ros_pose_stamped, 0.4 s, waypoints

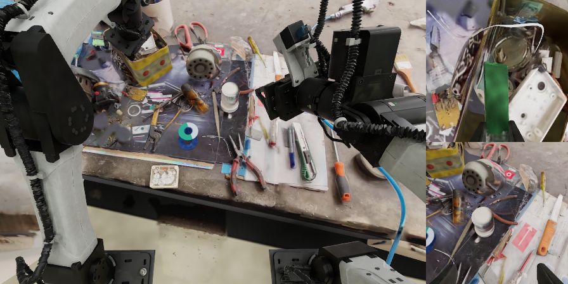R 349 -132 182, 69 38 -62, 48 -88 0, 71. L 530 205 118, 36 26 -90, 82 -55 17, 20. Camera 55 -4 558, 41 0 -91, -1 -100 0
right_pose: {position: {x: 0.3488, y: -0.1318, z: 0.1819}, orientation: {x: -0.871, y: -0.221, z: -0.424, w: 0.108}}
right_gripper: {position: 0.0713}
left_pose: {position: {x: 0.5303, y: 0.2049, z: 0.1181}, orientation: {x: -0.850, y: -0.475, z: -0.225, w: 0.025}}
left_gripper: {position: 0.0201}

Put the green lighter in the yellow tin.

left_pose: {position: {x: 0.5392, y: 0.2045, z: 0.1154}, orientation: {x: -0.847, y: -0.473, z: -0.243, w: -0.002}}
left_gripper: {position: 0.0165}
